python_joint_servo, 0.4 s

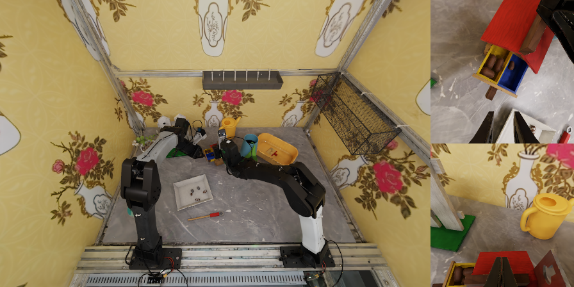R joints 41 120 80 20 21 8, 488 42 154, 90 31 -32, 32 -95 0, 0. L joints -11 117 100 -56 28 23, 432 140 125, 16 -51 -85, -65 -70 30, 21. Camera -59 61 802, 64 0 -77, -1 -100 -1
right.servo_j([0.723, 2.099, 1.396, 0.350, 0.372, 0.138])
right.gripper.move(0.000)
left.servo_j([-0.193, 2.041, 1.739, -0.978, 0.484, 0.408])
left.gripper.move(0.021)

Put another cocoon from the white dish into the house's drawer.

right.servo_j([0.725, 2.115, 1.386, 0.278, 0.368, 0.135])
left.servo_j([-0.220, 1.870, 1.529, -0.971, 0.334, 0.222])
